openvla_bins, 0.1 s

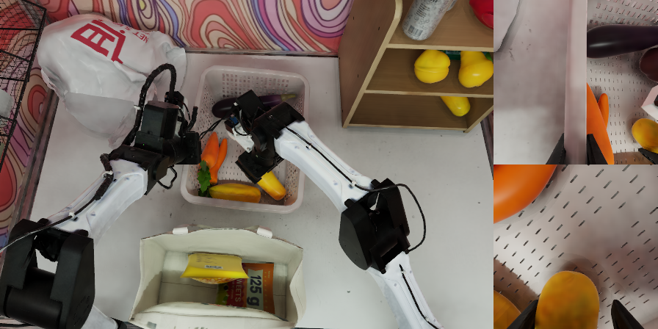R 29 6 949, -11 33 94, 73 -61 29, 59. L -121 -48 903, 28 -19 94, 96 0 -29, 15. Camera 905, 1 -39 -92

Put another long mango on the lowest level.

128 128 128 128 128 128 139 128 128 128 128 128 128 27
